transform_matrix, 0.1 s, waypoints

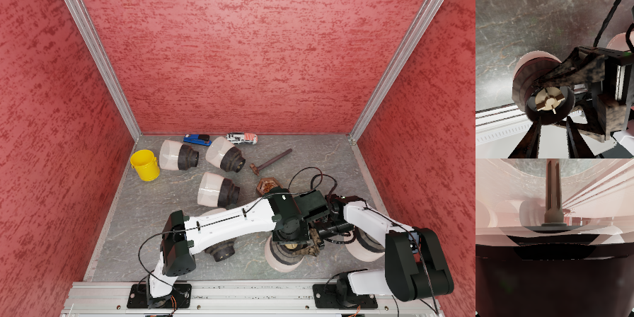R 135 -121 146, -22 94 -27, -97 -24 -3, 74. L 132 -116 185, 7 -28 -96, -6 -96 27, 32. Camera -116 59 882, 62 -1 -78, 0 -100 1
right matrix: 0.093 -0.971 -0.220 0.135 -0.257 -0.237 0.937 -0.121 -0.962 -0.031 -0.271 0.146; gripper: 0.074
left matrix: 0.996 -0.060 0.069 0.132 -0.039 -0.960 -0.278 -0.116 0.083 0.274 -0.958 0.185; gripper: 0.032

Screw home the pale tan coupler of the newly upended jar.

right matrix: 0.082 -0.969 -0.233 0.134 -0.276 -0.246 0.929 -0.121 -0.958 -0.011 -0.288 0.142; gripper: 0.058
left matrix: 0.840 -0.538 0.072 0.134 -0.508 -0.825 -0.247 -0.120 0.192 0.171 -0.966 0.171; gripper: 0.031
